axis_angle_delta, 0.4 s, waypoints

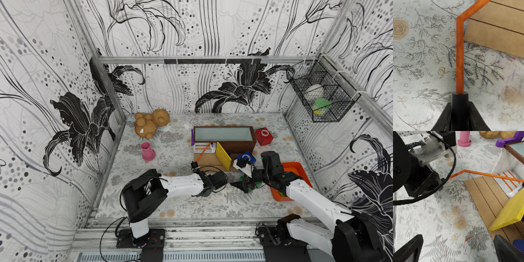R 224 -115 140, 29 78 -56, 93 -35 0, 88. L 219 58 47, 46 12 -88, 28 -96 1, 17. Camera -146 69 908, 64 -1 -77, -2 -100 0

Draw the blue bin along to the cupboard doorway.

right position: 0.0 0.0 0.0; rotation: 0.55 0.10 0.83 0.1; gripper: 8.9
left position: -3.5 0.7 -0.8; rotation: 0.61 0.18 0.77 6.4; gripper: 0.0
